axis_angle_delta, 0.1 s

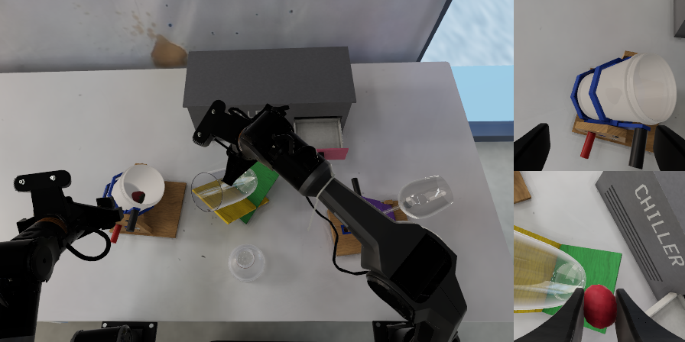R 363 39 242, 44 23 -87, 82 -51 28, 21. L 233 321 254, 63 11 -77, 13 -99 -4, 76. Camera 6 -18 852, 44 4 -90, 1 -100 -4

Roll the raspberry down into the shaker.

right position: -4.4 5.1 0.6; rotation: -0.22 -0.20 0.95 20.1; gripper: 2.0
